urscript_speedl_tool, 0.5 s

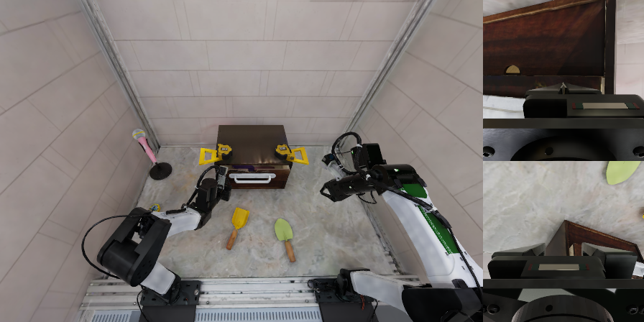R 317 562 337, -22 90 38, -90 -3 -44, 47. L -66 682 451, 35 38 85, -93 1 38, 0. Camera 811, 0 77 64, 100 0 0

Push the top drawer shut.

speedl(in_tool([0.031, -0.073, -0.012, 0.18, -0.08, 0.30]), a=5) # right
rq_move(122) # right
speedl(in_tool([-0.006, 0.008, 0.018, 0.01, 0.00, 0.00]), a=5) # left
rq_move(255) # left
